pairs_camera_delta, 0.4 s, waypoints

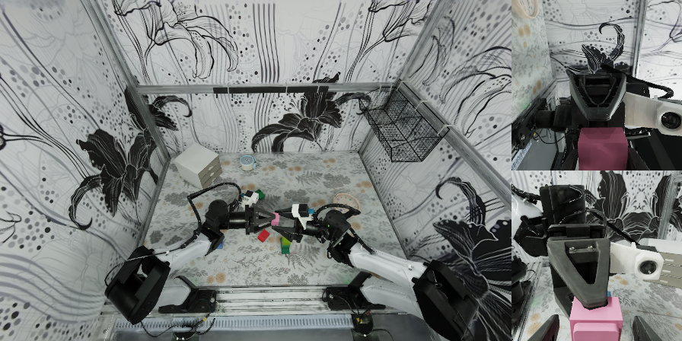R 75 171 714, -97 -17 15, 23 -74 63, 59. L 53 169 712, 100 -2 2, 0 -65 -76, 31. Camera 906, -1 -64 -77

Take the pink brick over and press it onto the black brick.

R: position x=+1 y=-3 z=-3 rotation rx=+0.4 ry=-0.5 rz=-0.1 grip=+1 | L: grip=-31
